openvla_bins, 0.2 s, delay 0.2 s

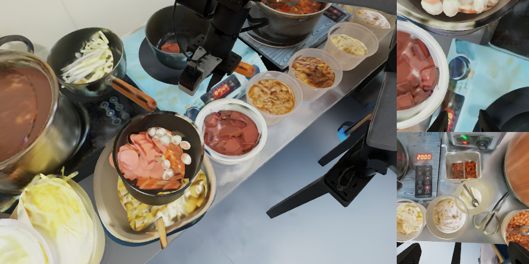R 614 -517 575, -31 10 94, 76 -58 31, 92. L 9 -111 546, -28 58 76, -84 -53 9, 34. Camera 591, 0 -45 -89

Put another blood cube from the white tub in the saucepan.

128 128 128 128 128 128 255 131 142 130 134 120 102 96
